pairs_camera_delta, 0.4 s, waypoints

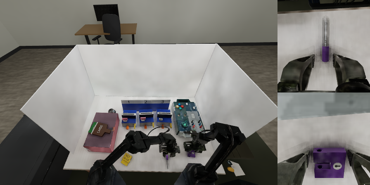R 410 458 926, 4 66 75, 99 7 -11, 66. L 221 485 893, 3 82 57, -100 -2 8, 37. Camera 1010, -3 -69 -72

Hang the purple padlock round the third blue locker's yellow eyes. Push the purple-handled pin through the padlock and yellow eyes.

R: position x=+1 y=+1 z=+0 rotation rx=+0.3 ry=-0.3 rz=-0.3 grip=-24 | L: position x=-4 y=+7 z=+5 rotation rx=-0.3 ry=-0.2 rz=+0.8 grip=-34
